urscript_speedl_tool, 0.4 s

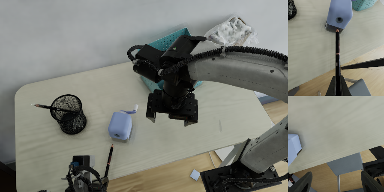R 74 619 312, -1 100 -8, 99 0 -12, 80. L -100 679 165, 33 62 71, 93 -33 -14, 7. Camera 739, 1 85 53, 100 -1 0

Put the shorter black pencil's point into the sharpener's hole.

speedl(in_tool([0.012, -0.118, -0.016, 0.02, 0.04, 0.06]), a=5) # right
rq_move(37) # right
speedl(in_tool([0.000, 0.000, 0.000, 0.00, 0.00, 0.00]), a=5) # left
rq_move(255) # left
